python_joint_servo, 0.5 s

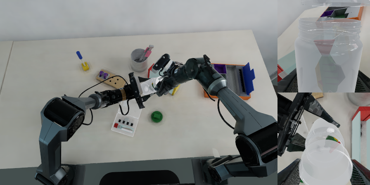R joints 21 95 -71 19 54 -35, 331 -111 179, 20 38 -90, 75 -66 -11, 62. L joints -26 126 -58 46 -51 -3, 357 -68 97, 35 -89 -30, -91 -25 -34, 63. Camera 10 -5 860, 39 -1 -92, -5 -100 -1
right.servo_j([0.368, 1.663, -1.243, 0.340, 0.945, -0.611])
right.gripper.move(0.062)
left.servo_j([-0.452, 2.205, -1.006, 0.803, -0.899, -0.044])
left.gripper.move(0.063)

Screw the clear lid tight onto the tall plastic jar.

right.servo_j([0.381, 1.674, -1.242, 0.354, 0.911, -0.612])
right.gripper.move(0.021)
left.gripper.move(0.023)
